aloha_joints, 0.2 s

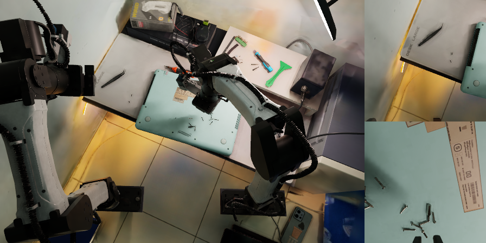R joints 28 106 81 -65 0 -30, 301 -73 85, 0 0 -100, 85 -53 0, 10. L joints 13 76 98 -85 6 12, 269 275 313, 46 0 -89, 0 -100 0, 94. Camera -15 10 892, 31 0 -95, 3 -100 1
[0.231, 1.328, 1.707, -1.478, 0.106, 0.203, 1.00, 0.482, 1.856, 1.408, -1.128, -0.002, -0.529, 0.11]

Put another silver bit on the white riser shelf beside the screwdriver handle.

[0.231, 1.328, 1.707, -1.478, 0.106, 0.203, 1.00, 0.485, 1.865, 1.391, -1.103, 0.005, -0.524, 0.10]
